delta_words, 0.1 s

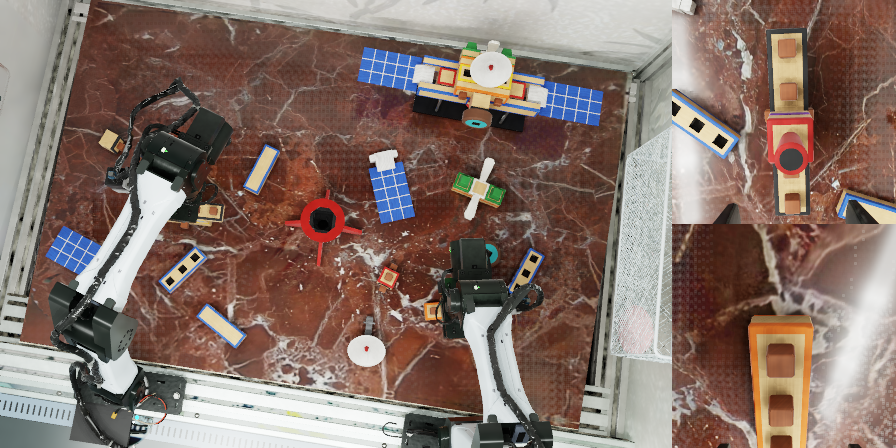R 213 1303 71, 0 100 -1, 8 -1 -100, 52. L -268 1184 254, -27 96 3, 11 0 99, 46. Camera 1361, 0 98 17, 100 0 0

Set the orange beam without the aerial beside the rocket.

R down 20 away 4 tipaway 1 open 1 L right 0 tipaway 0 open 1
